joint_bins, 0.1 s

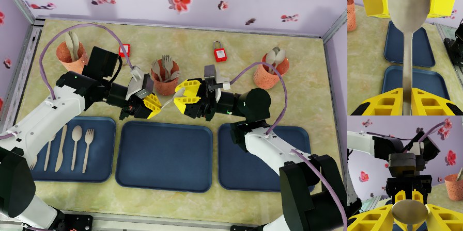R joints 21 102 51 68 -67 31, 337 -26 262, 6 99 11, 96 -2 -27, 31. L joints -21 103 77 -36 65 44, 323 33 201, -11 -92 -37, -97 2 25, 8. Camera 57 -23 879, 34 1 -94, 7 -100 1

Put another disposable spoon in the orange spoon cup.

128 128 128 128 128 128 0 128 128 128 128 128 128 0
